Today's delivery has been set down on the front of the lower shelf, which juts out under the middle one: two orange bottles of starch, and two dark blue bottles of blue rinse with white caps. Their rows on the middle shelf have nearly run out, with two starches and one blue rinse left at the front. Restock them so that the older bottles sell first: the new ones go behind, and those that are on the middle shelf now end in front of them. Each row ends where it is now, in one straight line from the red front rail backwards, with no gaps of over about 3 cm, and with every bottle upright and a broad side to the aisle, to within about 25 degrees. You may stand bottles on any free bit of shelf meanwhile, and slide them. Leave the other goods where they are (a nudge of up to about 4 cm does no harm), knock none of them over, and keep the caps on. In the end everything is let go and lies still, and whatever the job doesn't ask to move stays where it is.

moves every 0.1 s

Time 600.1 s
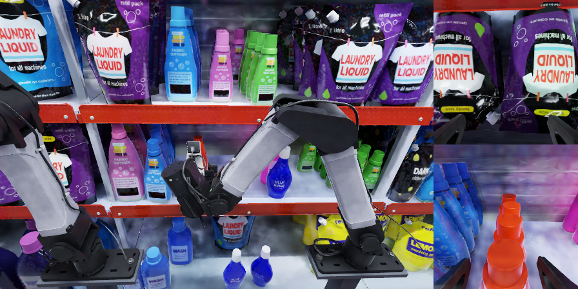C530 R484599389493512599600499507078 L359575356500556583400500501092

R518519462498495500500
R526526462498496500500
R535537471498498499500
R542548478497499498500
R547553482496500498500
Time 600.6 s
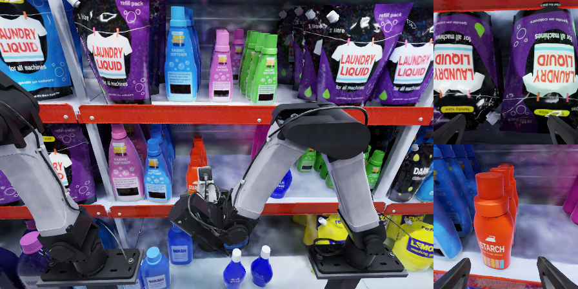C530 R492612374484516597599500516078 L359575356500556583400500501092

R549556484496499497500
R550558486495499496500
R551557487494499496500
R551554489493500497500
R554554489493500497500
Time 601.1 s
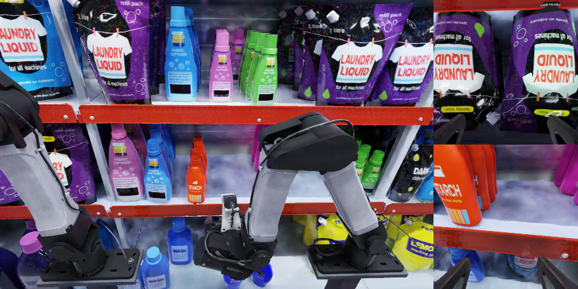C530 R507631368482522596598501518078 L359575356500556583400500501092

R559555490493500496500
R562555490492500495500
R562552491492501495500
R562549491492502496500
R561545493492502496500
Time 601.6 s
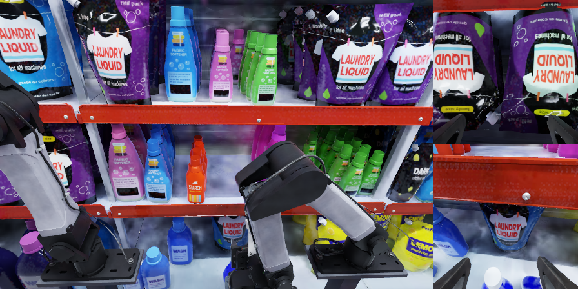C530 R525651363481531593598502520078 L359575356500556583400500501092

R561541494493502496500
R557533497494503496500
R550527498494503497500
R538515501496503497500
R529506504498503495500
